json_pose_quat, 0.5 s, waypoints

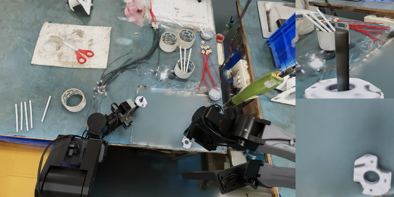R 193 -130 87, 20 14 -97, -63 -74 -23, 56. L 356 44 92, 39 -92 -5, -92 -39 -8, 7. Camera 128 152 744, 35 -22 -91, -26 -96 13
{"right": {"position": [0.193, -0.130, 0.087], "rotation": [0.100, -0.930, 0.348, -0.069], "gripper": 0.056}, "left": {"position": [0.356, 0.044, 0.092], "rotation": [0.357, 0.590, -0.423, 0.588], "gripper": 0.007}}

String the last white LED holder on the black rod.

{"right": {"position": [0.188, -0.124, 0.069], "rotation": [0.088, -0.937, 0.336, -0.043]}, "left": {"position": [0.356, 0.044, 0.093], "rotation": [0.357, 0.591, -0.424, 0.587], "gripper": 0.000}}
